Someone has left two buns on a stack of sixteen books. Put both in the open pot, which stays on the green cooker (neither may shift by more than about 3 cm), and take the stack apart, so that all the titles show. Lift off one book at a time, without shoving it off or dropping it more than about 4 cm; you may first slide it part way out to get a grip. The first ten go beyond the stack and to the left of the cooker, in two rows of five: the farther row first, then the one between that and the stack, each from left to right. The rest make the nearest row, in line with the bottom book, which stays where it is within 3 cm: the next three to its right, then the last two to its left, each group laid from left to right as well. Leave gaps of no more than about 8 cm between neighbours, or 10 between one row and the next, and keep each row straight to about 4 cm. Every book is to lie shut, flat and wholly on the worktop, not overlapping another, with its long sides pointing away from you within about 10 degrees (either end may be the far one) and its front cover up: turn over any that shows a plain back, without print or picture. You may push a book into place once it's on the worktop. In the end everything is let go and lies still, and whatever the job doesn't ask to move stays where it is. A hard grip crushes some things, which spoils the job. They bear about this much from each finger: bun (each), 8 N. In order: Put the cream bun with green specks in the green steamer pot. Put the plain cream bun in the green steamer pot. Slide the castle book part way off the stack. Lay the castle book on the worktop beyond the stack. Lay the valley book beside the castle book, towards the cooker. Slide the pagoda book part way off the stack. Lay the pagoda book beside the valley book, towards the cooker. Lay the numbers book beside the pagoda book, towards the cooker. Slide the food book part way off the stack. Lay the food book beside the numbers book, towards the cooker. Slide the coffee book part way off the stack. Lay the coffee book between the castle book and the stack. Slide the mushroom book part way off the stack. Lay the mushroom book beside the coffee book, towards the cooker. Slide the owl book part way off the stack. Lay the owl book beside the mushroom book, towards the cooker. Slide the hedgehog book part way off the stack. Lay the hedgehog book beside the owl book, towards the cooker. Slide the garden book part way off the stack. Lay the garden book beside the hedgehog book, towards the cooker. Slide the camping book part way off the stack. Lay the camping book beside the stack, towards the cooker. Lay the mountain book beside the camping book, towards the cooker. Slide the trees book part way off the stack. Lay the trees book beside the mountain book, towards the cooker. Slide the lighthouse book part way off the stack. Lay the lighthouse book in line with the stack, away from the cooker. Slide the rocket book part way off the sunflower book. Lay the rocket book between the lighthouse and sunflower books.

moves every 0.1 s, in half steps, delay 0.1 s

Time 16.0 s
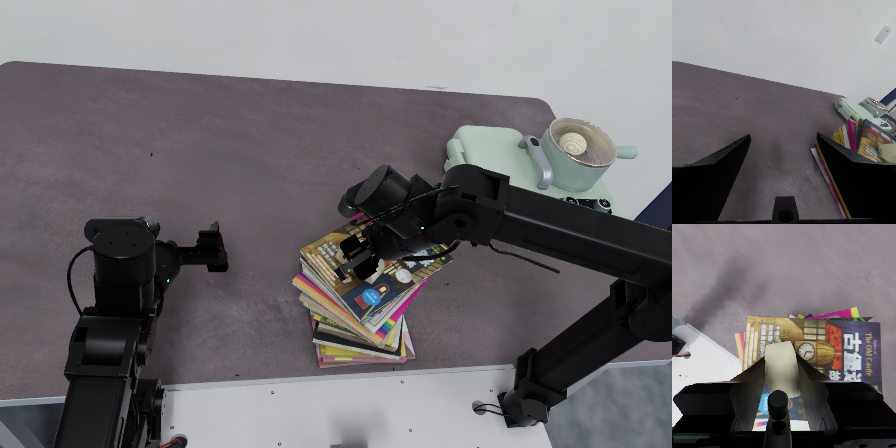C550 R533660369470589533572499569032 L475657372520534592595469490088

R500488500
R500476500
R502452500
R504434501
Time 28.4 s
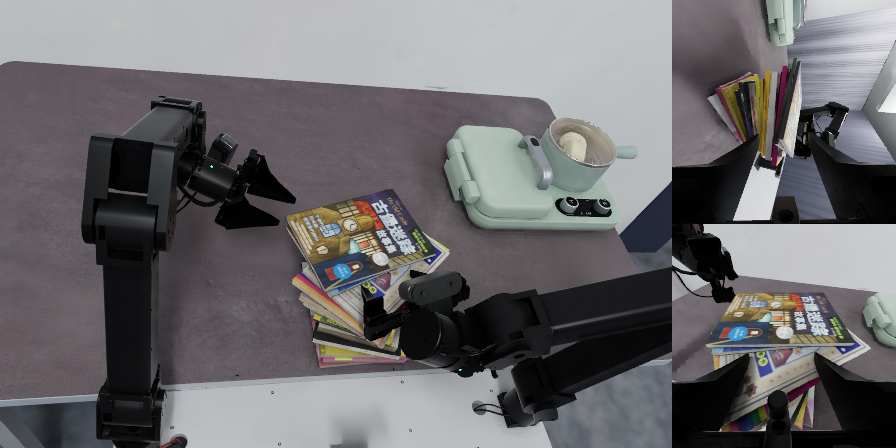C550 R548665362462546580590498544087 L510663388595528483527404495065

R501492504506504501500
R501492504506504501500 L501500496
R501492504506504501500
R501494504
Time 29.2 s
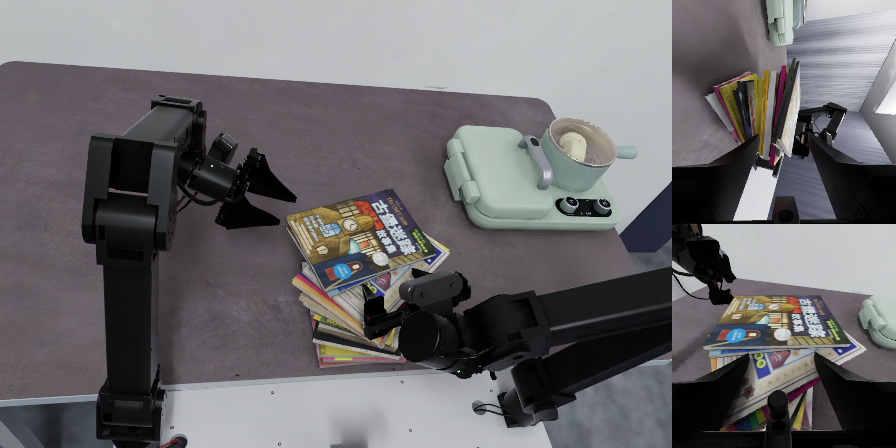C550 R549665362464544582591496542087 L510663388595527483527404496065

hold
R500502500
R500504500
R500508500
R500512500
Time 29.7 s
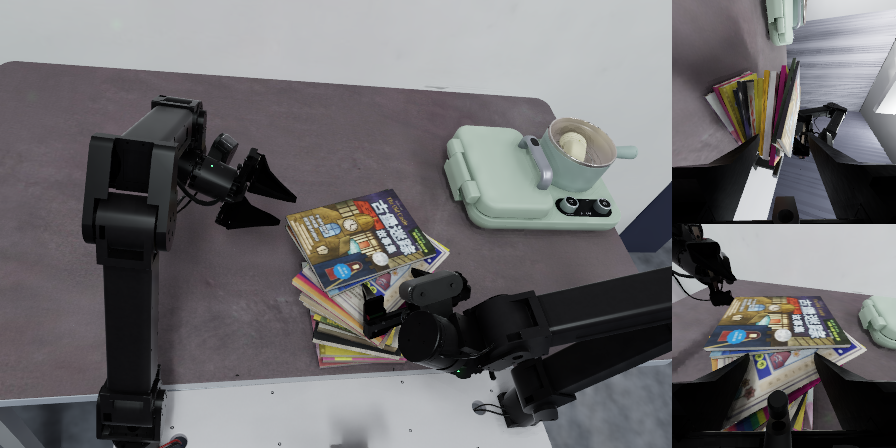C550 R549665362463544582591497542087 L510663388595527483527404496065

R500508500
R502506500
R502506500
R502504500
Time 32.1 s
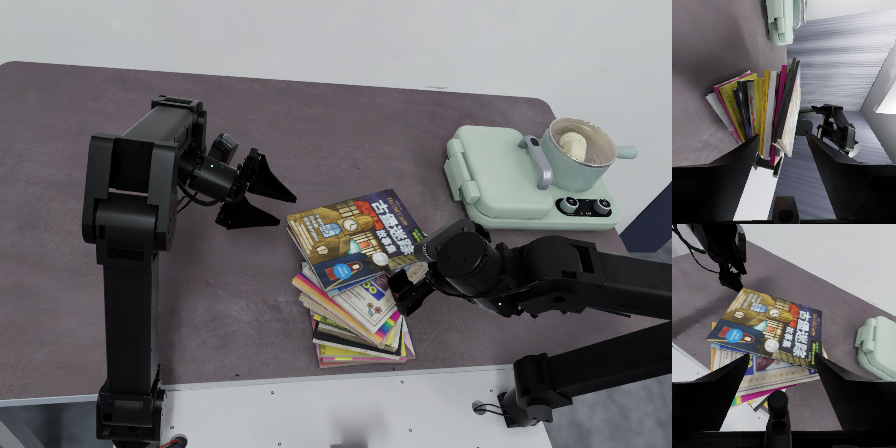C550 R553653367460566564572479567087 L510663388595527483527404496065

R514494541487440462500
R514496543487440468500
R516496545485438478500 L488502510504490503500
R518496545484438484500 L475502521510480503500
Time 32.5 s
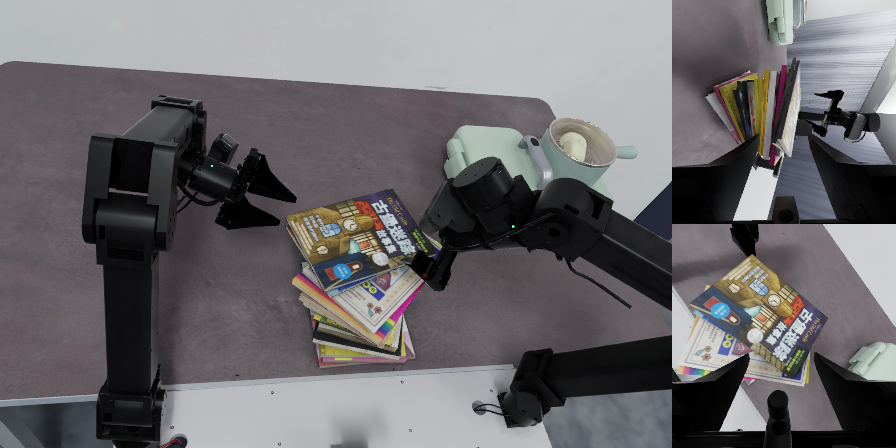C550 R558654375461583540539475589087 L510663388595528484527404496065

R520496541485436494500 L459500534514468500500
R523496538484436502500 L454500540514460498500
R525494534484438512500 L457498534511460492480
R528494530485440520500 L460492526510462487480
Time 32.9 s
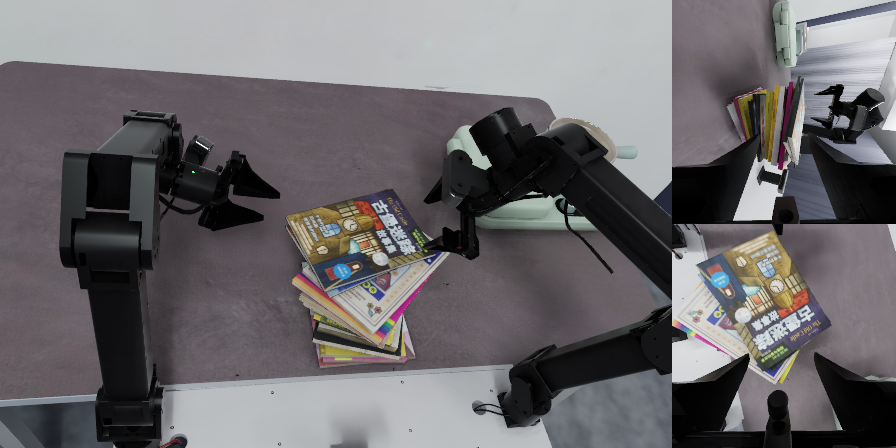C550 R564655384456589512504488599087 L503665392595530504530405496060

R528498526485446530500 L464488511507468483489
R529500524484452538500 L467484501507472481500
R525500522488464541500 L476482486505478479500
R521500519492474539500 L479480475505482479500
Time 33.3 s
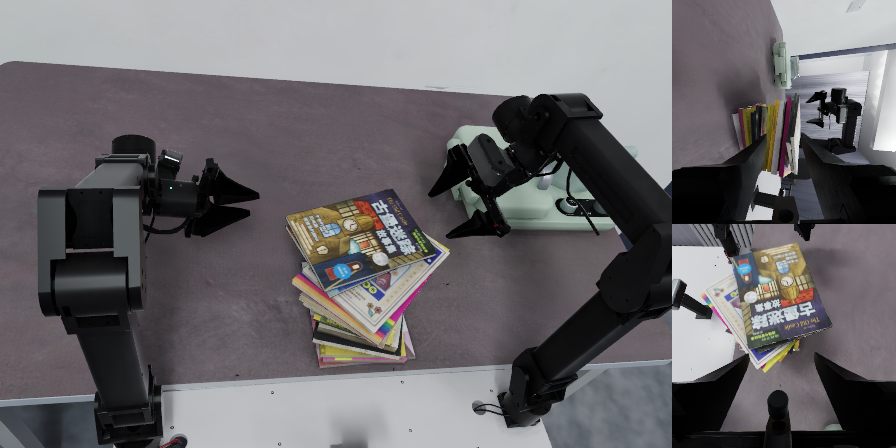C550 R571656389443581488478499598087 L497665392595522523523403499046

R505504509494486540500 L489480464505486481500
R490510501494492542500 L497480455505490482500
R484512498492498543500 L507482451504496484500
R484514500492500543500 L516484448502498486500
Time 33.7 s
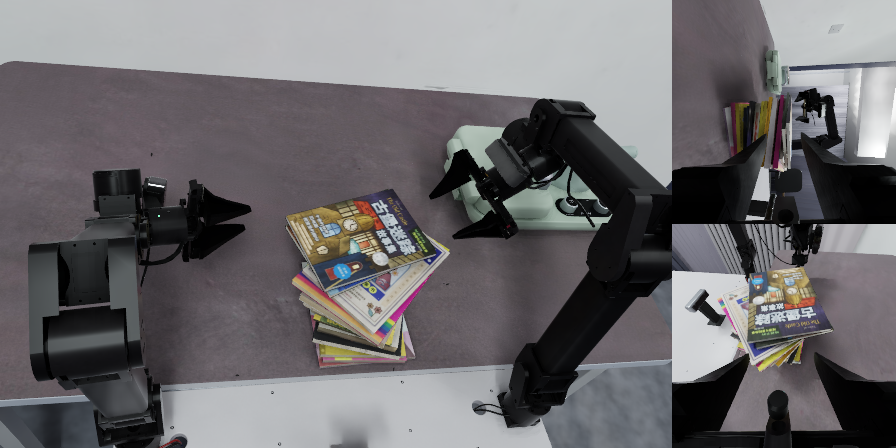C550 R573659391425561474468500595087 L495665383594510534510401500046

R484514500496500528500 L528486446502502488500
R486514500502500512500 L538484447501504490500
R482506499505500505500 L538480459503504492500
R478500499 L535480469501502492500
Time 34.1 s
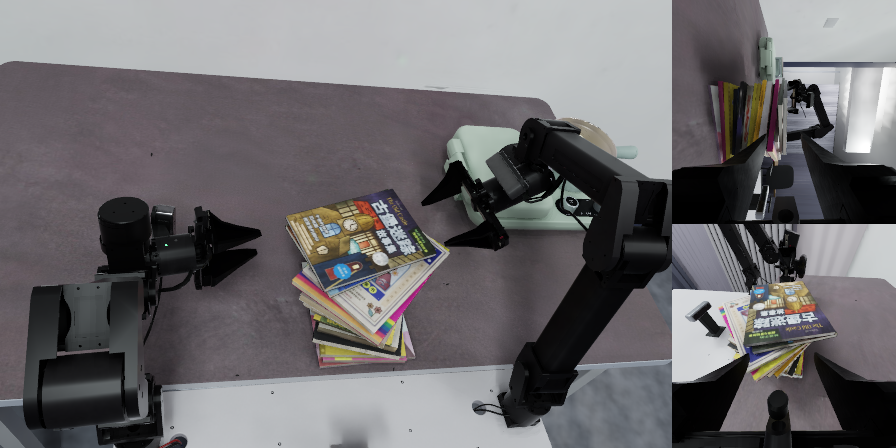C550 R571663391417548472468499595087 L501664372595503532503400502046

R467494493 L520484485503500494500
R459494490 L507486497
R459496490 L499488504
R465496493 L500492502
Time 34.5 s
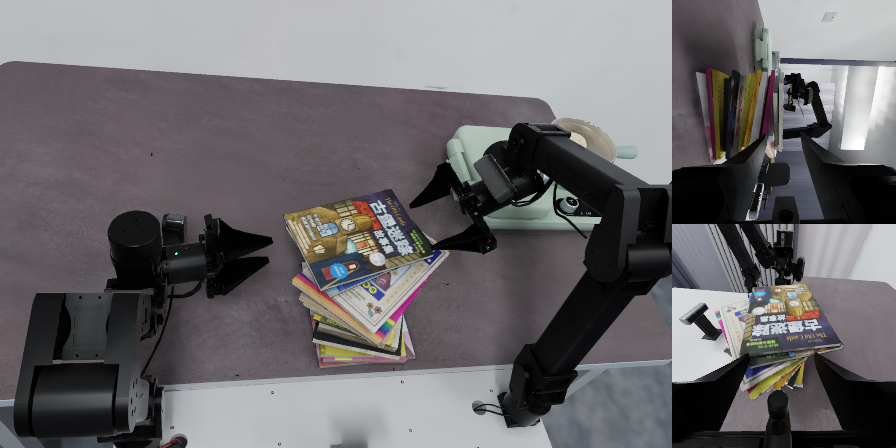C550 R565663388417548472467498594087 L505663369595501530500400503046

R468498495 L500492502
R470498496 L500492502
R470498496 L500494502
R470500496
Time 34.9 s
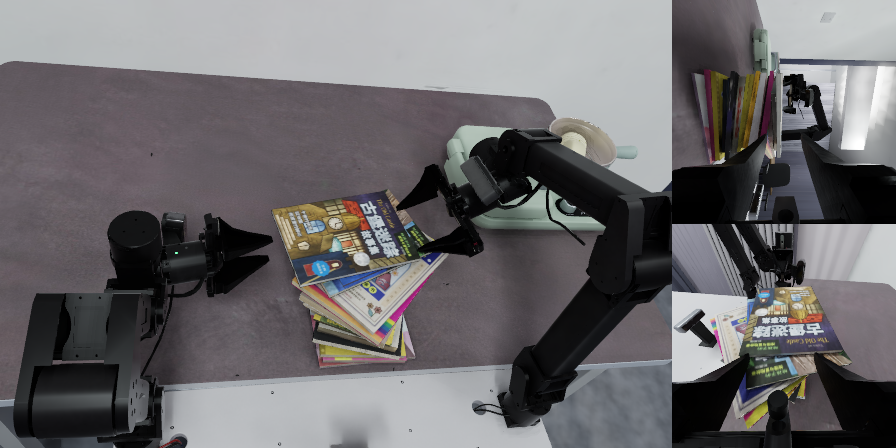C550 R560663386417548472467498595087 L505662369595501531500400502046

R484500502
R499500506
R509506507
R511512508
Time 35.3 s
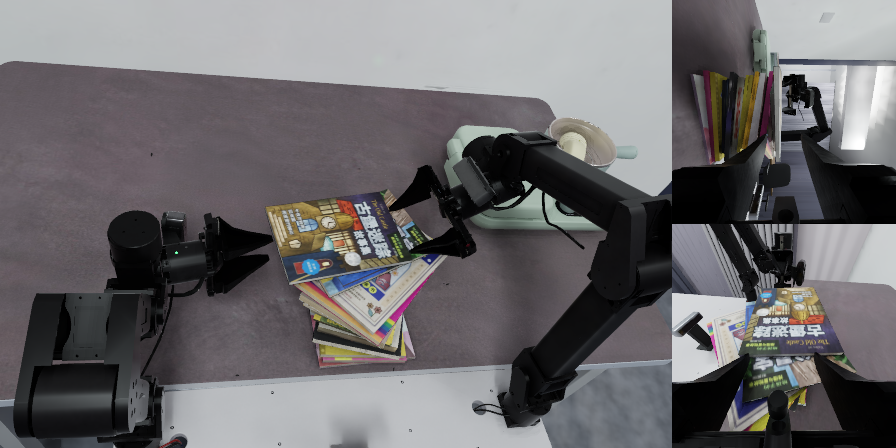C550 R557663385416547472468499595087 L505662369595500531500400501046

R507510505
R505508505
R505508505
R505508505
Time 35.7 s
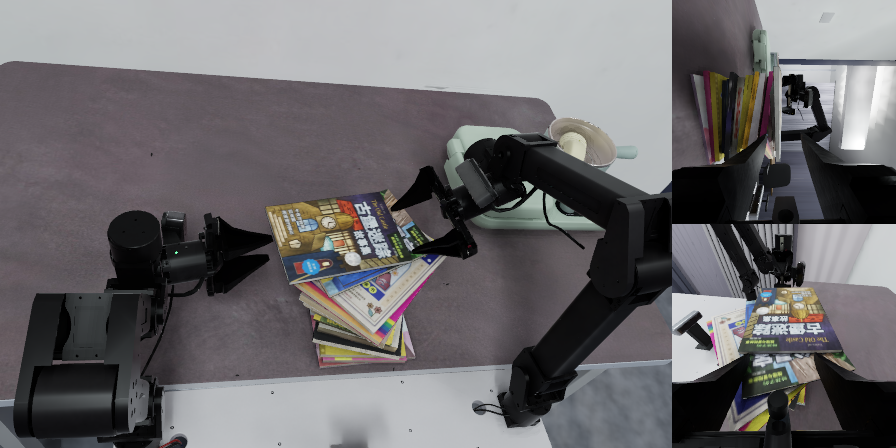C550 R558663386416546472468497595087 L505662369595500531500400501046

R505506505
R505506505
R505506505
R504506503
R504506503
R502506502
R502506502
R502506502
R502504500
R502504500
R502504500
R502504500 L520500513
R502504500 L541500526
R502504500 L549500536
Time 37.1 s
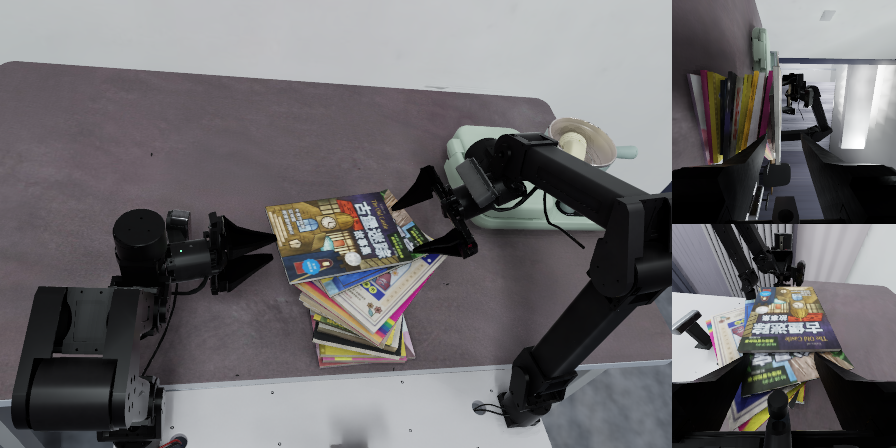C550 R558663386416546473468497595087 L507662371595500530500400501046

R502504500 L549500536
R502504500 L529502523500498500460
R502504500 L509506509500498500460
R502504500 L502506502502500500469
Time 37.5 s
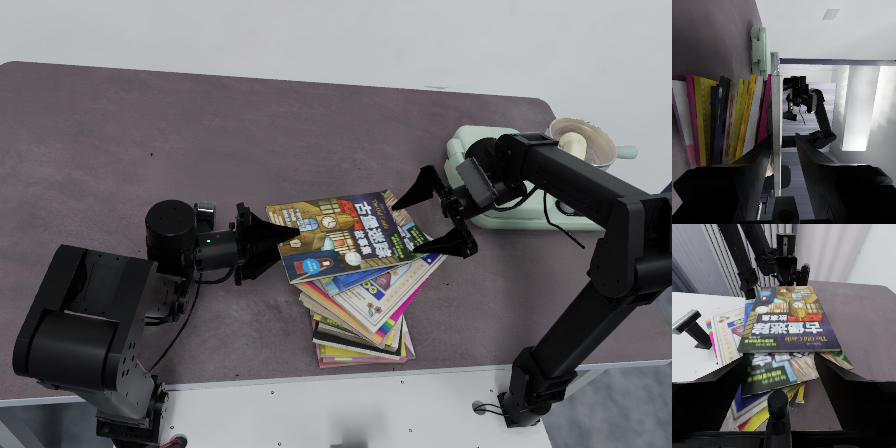C550 R558663386416547473468497595087 L515663376595501530500400502022

R500504498 L500504502504500499488
R510492501 L484474498504500499492
R518480505 L471444494502500500492
R531468482499512494500 L435462531496484501492
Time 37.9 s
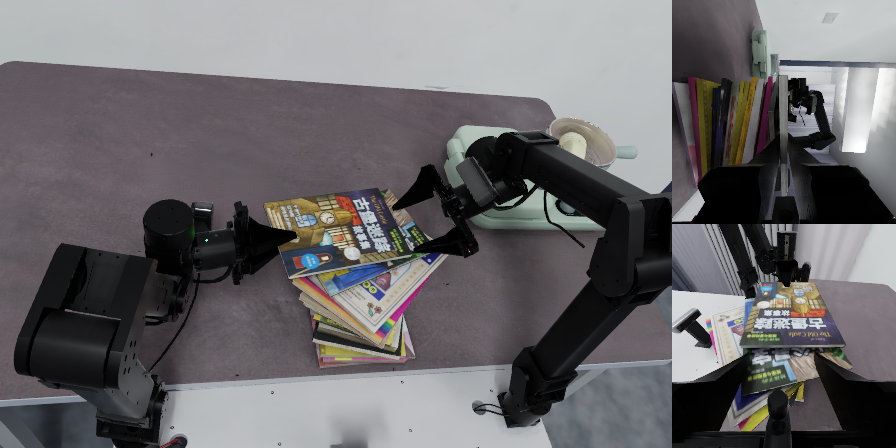C550 R559663387417549473468497595087 L513661376595500532500400502009

R537458457497526493500 L405500569488470502492
R537448445497534493500 L387520590484458502492
R532444448498536498500 L388516586488460502492
R532444448498536498500 L386514584489460504492
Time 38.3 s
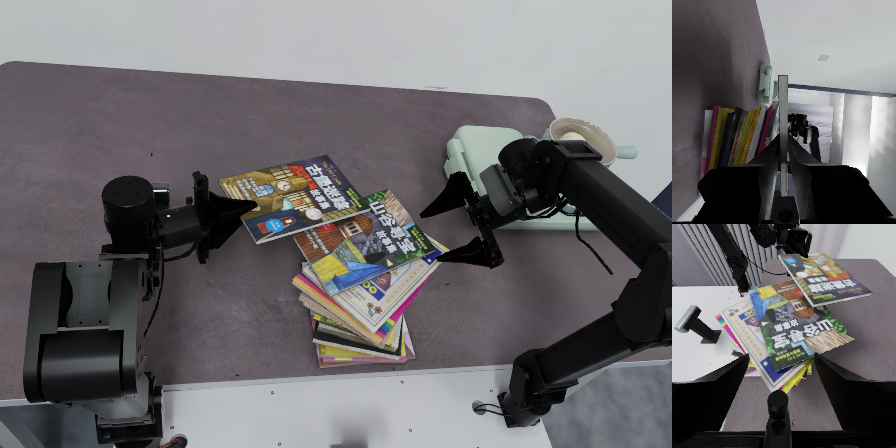C550 R568659380422561488484499599087 L495660389586505551499401511009

R530446446498534498500 L384516584489460504492
R531448442496534497500 L383520580491462505492
R531448440496532497500 L381522577491464507492
R531448438496532497500 L380520575491466507492
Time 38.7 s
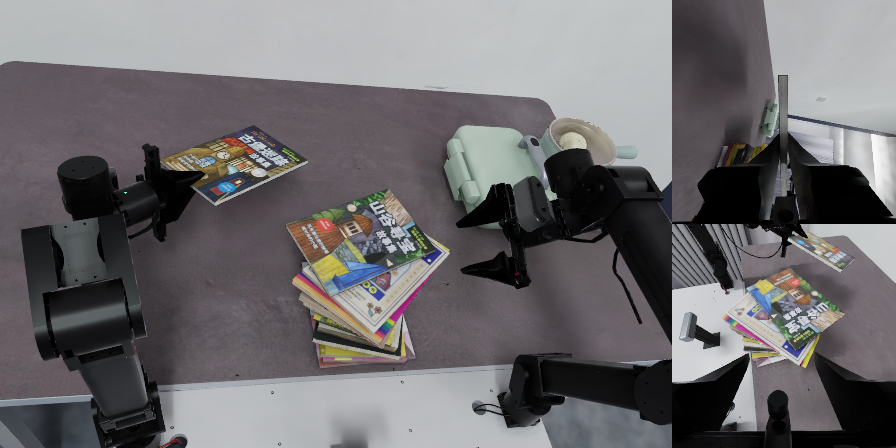C550 R577652371429570508510498600087 L472664405569512571496402520009

R531448438499530496500 L380520573491466509492
R510462457499516504500 L380524571491466509492
R491476476499502510500 L379524569490468511492
R481482489500496514500 L375524568490468511492
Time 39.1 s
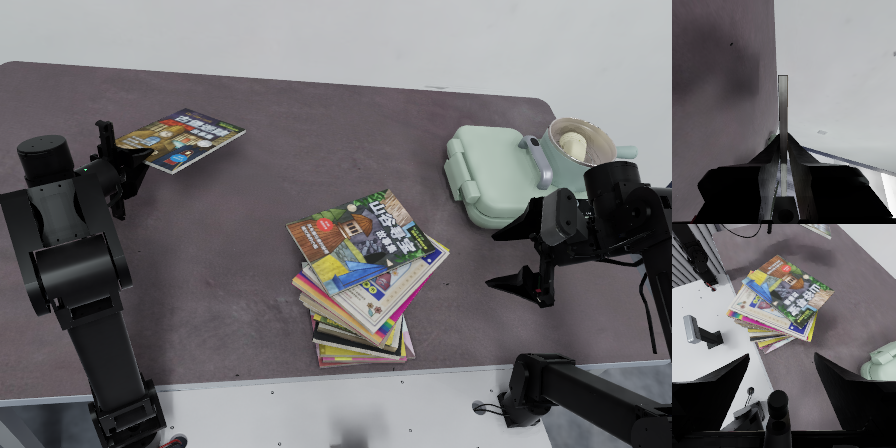C550 R584648363439577521528497596087 L448670420549522584494404528009

R479480489502494516500 L375524566492468511492
R477478489504492517500 L375526566492468513492
R477478491504492517500 L375524566492468513492
R479482491502492514500 L371522564494468515492
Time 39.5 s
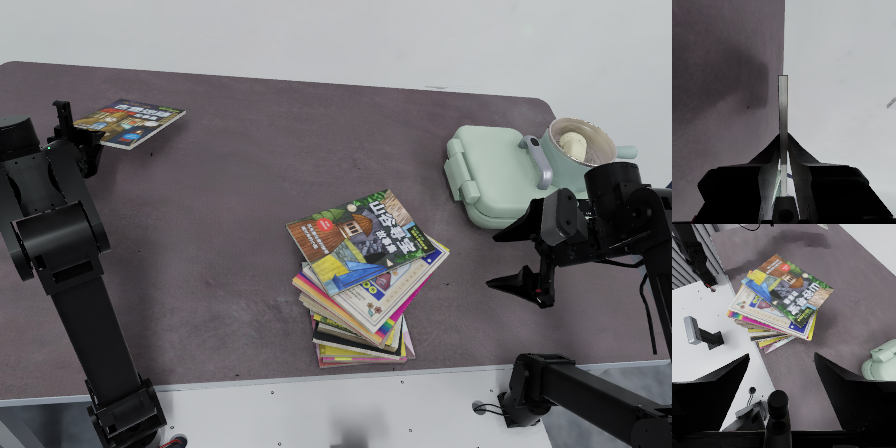C550 R584647363439576521529497596087 L423676433527532591493406535009

R485486494502494512500 L370522562494468515492
R490490497503496509500 L370522562494466515492
R494494499 L370522562496466516492
L387518550498470514492
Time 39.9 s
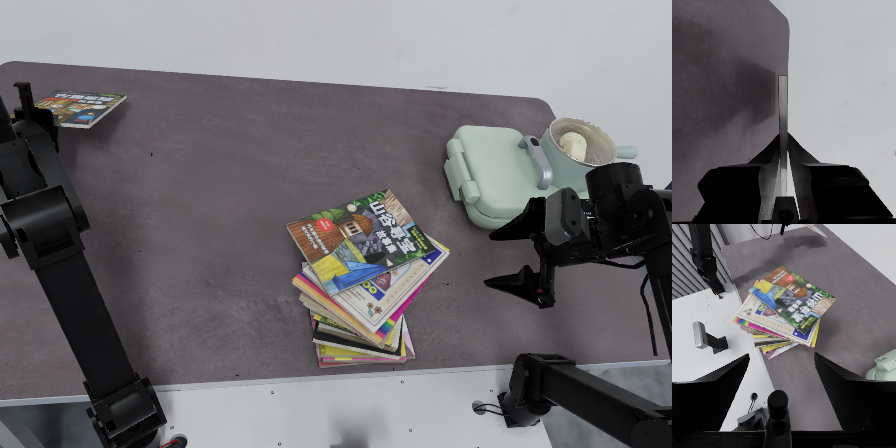C550 R582645362434573520527498596087 L398681445504539592493408539009

L405516539500474512492
L448506521501486506492
L480496509503494505492
L495490505
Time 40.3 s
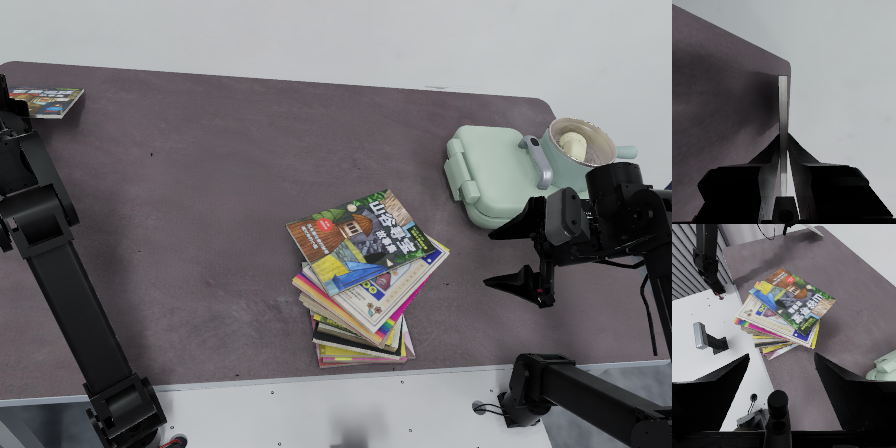C550 R582645362434572520526498596087 L384685451488541590492409541009

L497488506
L497488506506502503492
L497488506506502503492
L499490506
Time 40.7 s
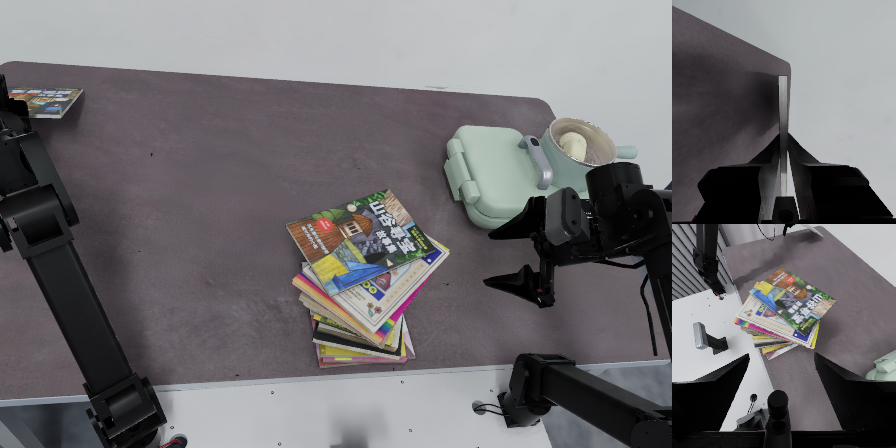C550 R582645362434572520526498596087 L384685451487541590492409540009

L499494504
hold
hold
hold
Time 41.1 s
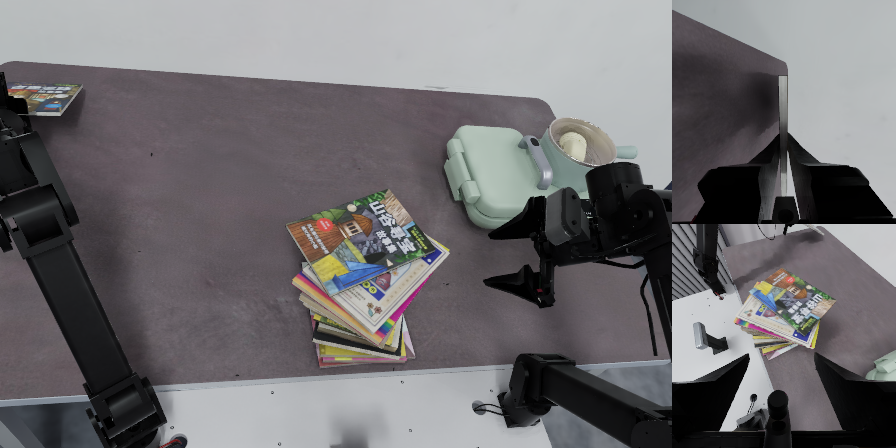C550 R582645362434572520526498596087 L384684451488539591493408539009

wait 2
L499514504
L499528508
L499538508
L501538510
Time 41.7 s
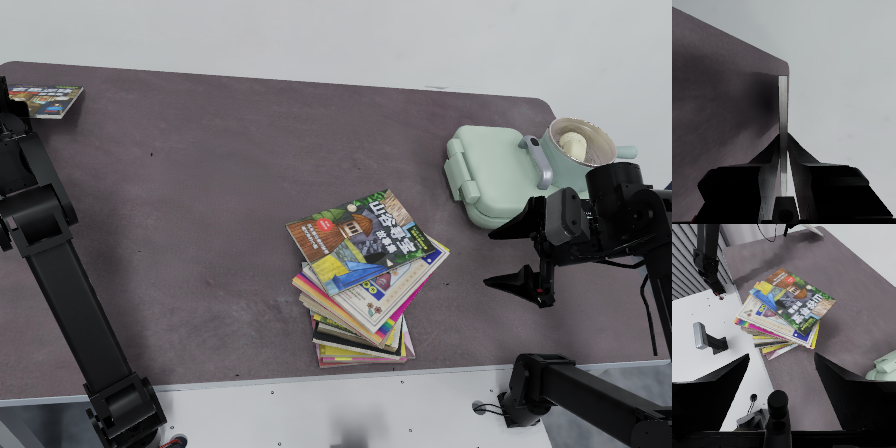C550 R582645362434572520526498596087 L383686452488539591494408538009

L501528510490500499540
L501526506482500497540
L504538501472500496540
L505554495466498495540
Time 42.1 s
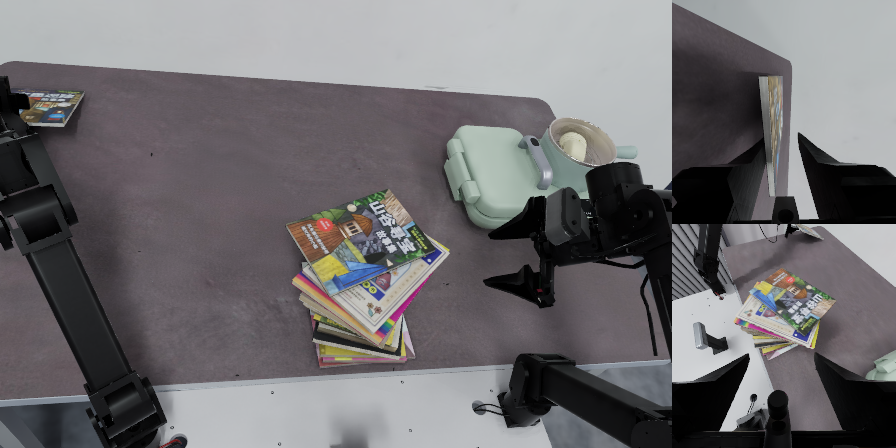C550 R582645362434572520526498596087 L383689455489540591494408540037

L505556493464498495537
L505552493464498495522
L508544473471498494507
L511538453475498494500
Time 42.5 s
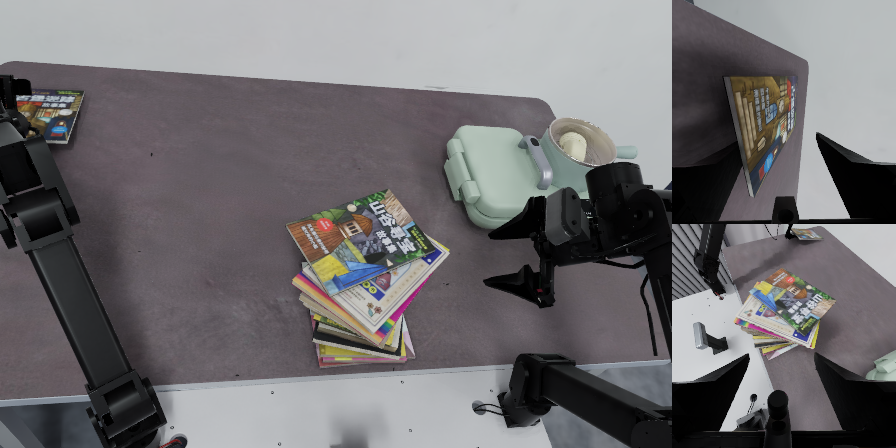C550 R582645362434572520526498596087 L383694456490555583492417555087

L510526445482498497500
L507514442490498499500
L503498450494498501500
L504484458494500499500
